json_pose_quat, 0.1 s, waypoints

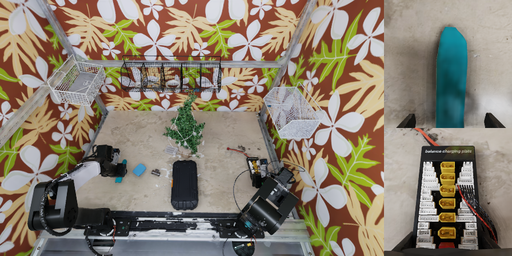R 252 -437 16, 67 6 -74, 7 -100 -1, 67. L 266 324 23, 33 -1 -94, -1 -100 1, 63. Camera -141 -85 890, 64 1 -77, 1 -100 0
{"right": {"position": [0.252, -0.437, 0.016], "rotation": [0.019, -0.932, -0.033, -0.361], "gripper": 0.067}, "left": {"position": [0.266, 0.324, 0.023], "rotation": [0.004, 0.986, -0.004, 0.166], "gripper": 0.063}}

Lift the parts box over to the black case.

{"right": {"position": [0.249, -0.437, 0.010], "rotation": [0.015, -0.935, -0.025, -0.352], "gripper": 0.026}, "left": {"position": [0.264, 0.323, 0.018], "rotation": [0.005, 0.986, -0.002, 0.166], "gripper": 0.065}}
